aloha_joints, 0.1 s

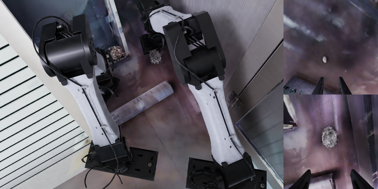R joints 32 144 107 -41 2 7, 436 117 132, 18 7 -98, 41 -91 1, 69. L joints 25 123 39 1 -7 -46, 250 287 66, 7 16 -98, 95 -33 2, 26. Camera -46 1 912, 34 17 -93, 18 -98 -11
[0.428, 2.144, 0.688, 0.022, -0.116, -0.805, 0.28, 0.559, 2.521, 1.860, -0.717, 0.037, 0.130, 0.73]

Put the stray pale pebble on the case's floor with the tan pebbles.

[0.432, 2.157, 0.693, 0.025, -0.145, -0.831, 0.27, 0.560, 2.521, 1.847, -0.703, 0.039, 0.131, 0.74]
